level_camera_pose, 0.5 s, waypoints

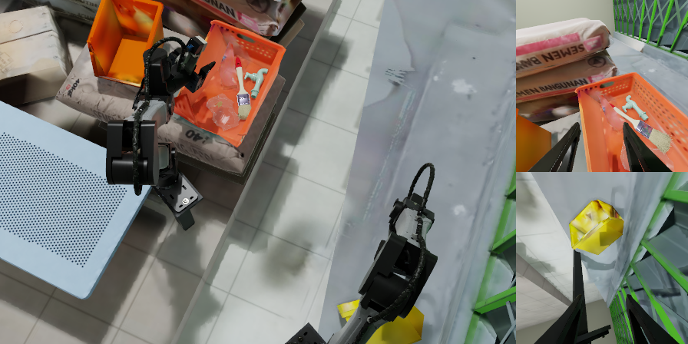R 343 1335 232, 9 91 -41, 89 -26 -36, 56. L -144 1194 779, 56 34 75, 75 17 -64, 57. Camera 1429, 0 93 36, 100 0 0
R586834308509591459589474464056 L464798445556534575575517436057

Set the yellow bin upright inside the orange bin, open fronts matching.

R573871307520565427597475504056 L494796424588532535520540411056
